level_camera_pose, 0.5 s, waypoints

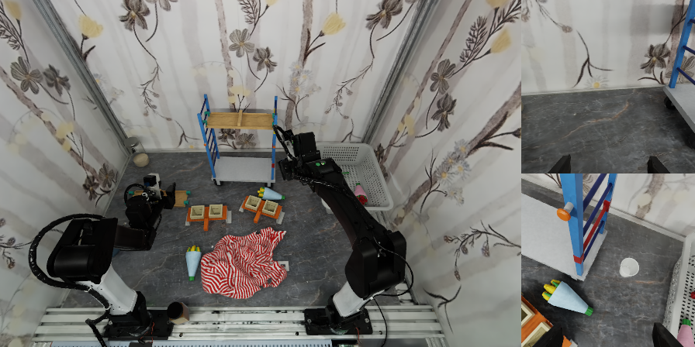R 107 637 565, -14 68 72, 93 -15 33, 59. L -363 754 560, 12 13 98, 99 0 -12, 54. Camera 891, 0 77 63, 100 0 0
R527659391486568572593485533059 L409689390512513598599500488054

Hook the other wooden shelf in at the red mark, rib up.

R542669374464579549581501558060 L390713375501525597600499499055
